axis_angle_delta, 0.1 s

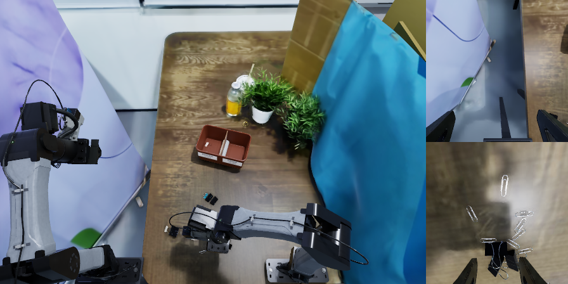R 89 -40 50, 3 11 -99, 100 -9 2, 47. L 274 352 312, 46 0 -89, 0 -100 0, 92. Camera -111 -20 965, 55 -1 -84, 0 -100 1

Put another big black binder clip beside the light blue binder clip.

right position: -0.1 -0.7 -2.1; rotation: -0.96 0.26 -0.09 4.8; gripper: 4.3
left position: 0.0 0.0 0.0; rotation: 0.19 -0.94 -0.29 0.1; gripper: 9.2
